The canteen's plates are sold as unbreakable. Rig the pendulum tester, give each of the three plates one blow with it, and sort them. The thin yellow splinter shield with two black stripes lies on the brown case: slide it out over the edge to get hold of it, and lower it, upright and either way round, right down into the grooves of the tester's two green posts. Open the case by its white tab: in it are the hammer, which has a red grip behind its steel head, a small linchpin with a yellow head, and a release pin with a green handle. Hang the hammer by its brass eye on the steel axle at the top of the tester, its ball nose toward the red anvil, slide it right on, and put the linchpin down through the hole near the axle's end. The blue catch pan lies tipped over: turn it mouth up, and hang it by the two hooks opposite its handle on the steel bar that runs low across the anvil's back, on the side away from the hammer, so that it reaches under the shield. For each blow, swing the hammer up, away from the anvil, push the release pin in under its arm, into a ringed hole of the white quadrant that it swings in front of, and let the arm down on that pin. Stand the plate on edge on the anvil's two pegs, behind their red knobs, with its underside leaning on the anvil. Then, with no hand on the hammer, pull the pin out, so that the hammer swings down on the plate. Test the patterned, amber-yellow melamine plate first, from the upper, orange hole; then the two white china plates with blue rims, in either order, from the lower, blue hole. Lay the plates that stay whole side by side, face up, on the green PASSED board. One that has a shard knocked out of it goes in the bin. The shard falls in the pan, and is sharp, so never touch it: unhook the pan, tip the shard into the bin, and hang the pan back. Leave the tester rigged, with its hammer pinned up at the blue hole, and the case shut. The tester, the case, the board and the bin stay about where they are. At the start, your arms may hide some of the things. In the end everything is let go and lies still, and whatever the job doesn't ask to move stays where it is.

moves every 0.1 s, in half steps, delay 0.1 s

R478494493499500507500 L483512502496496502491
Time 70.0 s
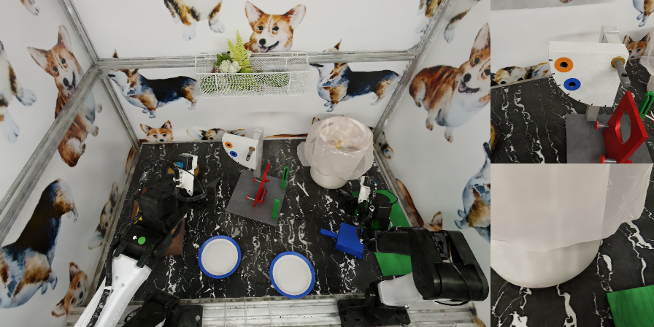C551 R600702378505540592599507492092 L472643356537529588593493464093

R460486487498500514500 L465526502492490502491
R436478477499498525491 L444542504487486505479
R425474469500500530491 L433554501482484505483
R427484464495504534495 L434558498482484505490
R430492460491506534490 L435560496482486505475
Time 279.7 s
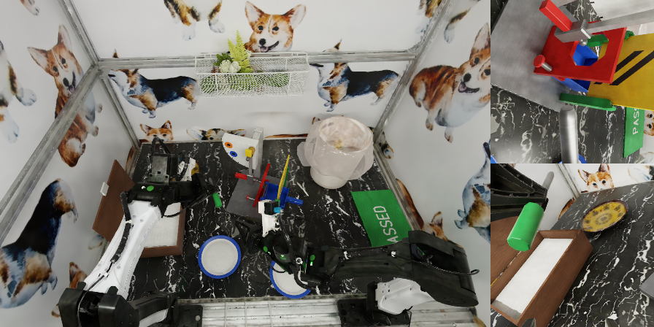C551 R495672336435518574571548552039 L477664358563563545567427509008

R494458514498530526500
R497464515499528525500
R492466511499526523500
R493470508499524521500
R498468510499522521500
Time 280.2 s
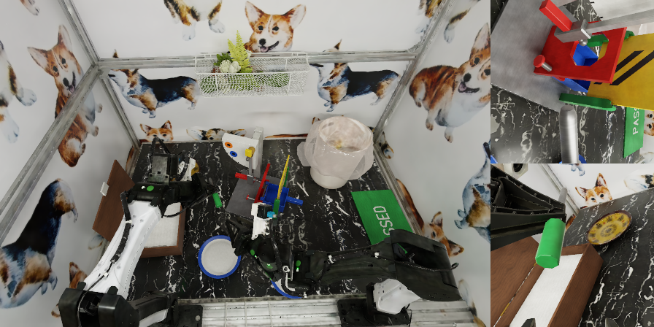C551 R490669335441513579571554544039 L477664358563563545567427509008

R501470511500520518500
R500472509500520518500
R499474507500518518500
R499476507499518516500
R506478511500516513500
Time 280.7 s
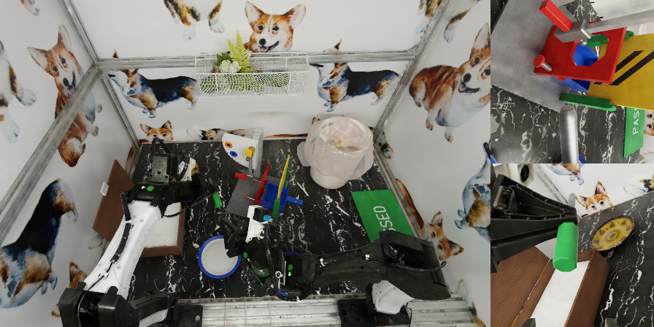C551 R487668334444511582570559540039 L477664358563563545567427509008

R510478515499514512500
R513480516501512511500
R512482514500510509500
R512482514500510509500
R512482514500510509500
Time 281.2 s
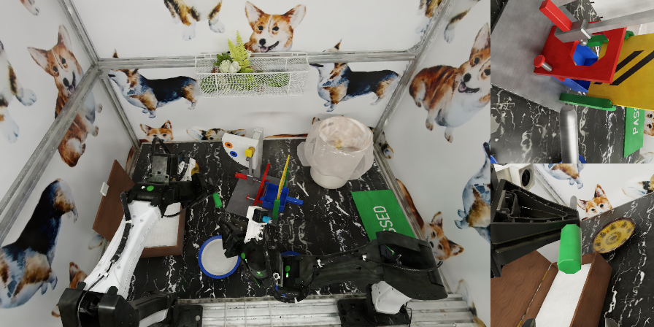C551 R487667334446510583570560538039 L477664358563563545567427509008

R512482514502510508500
R512482514501510506500
R512484514501510506500
R512484514501510506500
R512484514501510506500
R511484512501510506500
R511484512501510506500
R511486512501508506500
R510488511501506506500
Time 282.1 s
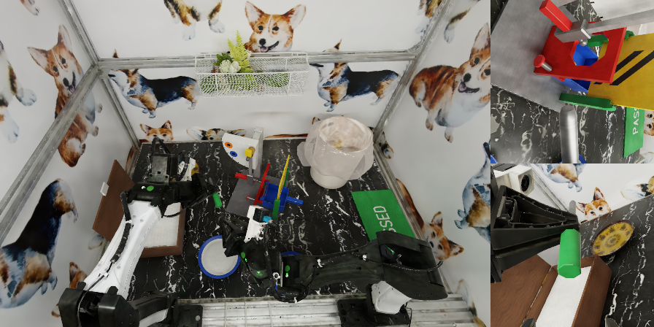C551 R487666334447509584570561537039 L477664358563563545567427509008

R509488509501506506500
R509490509500506504500
R509490509500506504500
R509490509500506504500
R509490509500506504500
R509490509500506504500
R509490509500506504500
R507490510500506504500
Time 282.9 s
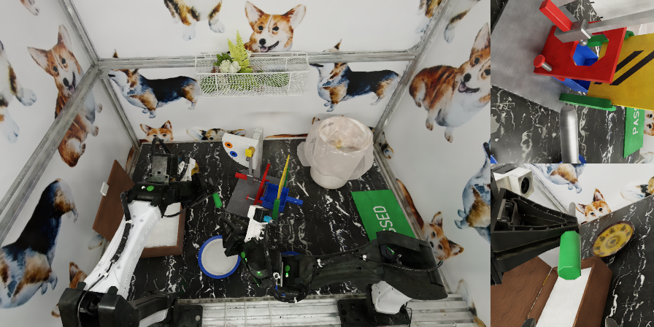C551 R488666335448509585570562537039 L477664358563563545567427509008

R506492508
R504492507
R503492505
R503492505
R502492504
R502494504
R503494505
R503494505
R503494505
R502494504
R502494504
R501494502
R501494502
R501494502
R501496502
hold
